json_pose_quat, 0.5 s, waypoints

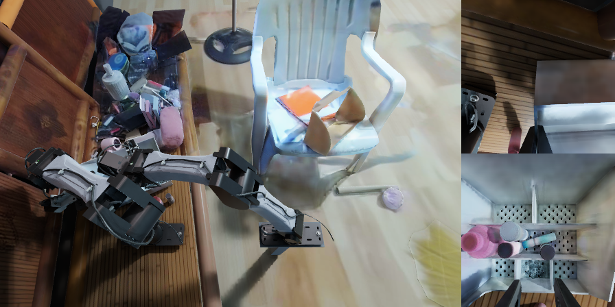R 181 264 103, 43 25 -87, 44 -90 -4, 34. L 89 383 126, 5 2 -100, 90 42 6, 3. Camera -170 -28 856, 50 0 -87, 0 -100 0
{"right": {"position": [0.181, 0.264, 0.103], "rotation": [0.076, -0.943, -0.214, -0.244], "gripper": 0.034}, "left": {"position": [0.089, 0.383, 0.126], "rotation": [0.016, 0.537, 0.843, 0.024], "gripper": 0.003}}

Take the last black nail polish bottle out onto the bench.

{"right": {"position": [0.203, 0.266, 0.074], "rotation": [0.056, -0.943, -0.205, -0.254], "gripper": 0.035}, "left": {"rotation": [0.016, 0.537, 0.843, 0.025], "gripper": 0.000}}
